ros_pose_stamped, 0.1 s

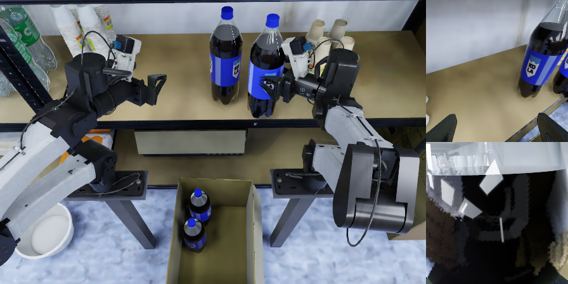R 233 -154 780, 60 79 -14, 79 -61 -4, 76. L 208 146 805, 82 -49 -30, -51 -86 2, 91. Camera -336 -18 1331, 54 1 -84, -1 -100 -1
right_pose: {position: {x: 0.2328, y: -0.1539, z: 0.7796}, orientation: {x: -0.682, y: -0.321, z: -0.583, w: 0.304}}
right_gripper: {position: 0.0761}
left_pose: {position: {x: 0.2078, y: 0.1458, z: 0.8052}, orientation: {x: 0.779, y: -0.206, z: 0.570, w: 0.162}}
left_gripper: {position: 0.0907}

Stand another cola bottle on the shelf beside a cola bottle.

right_pose: {position: {x: 0.2592, y: -0.1609, z: 0.7903}, orientation: {x: -0.653, y: -0.355, z: -0.579, w: 0.336}}
right_gripper: {position: 0.0359}
left_pose: {position: {x: 0.2269, y: 0.1774, z: 0.8024}, orientation: {x: 0.767, y: -0.153, z: 0.611, w: 0.120}}
left_gripper: {position: 0.0922}
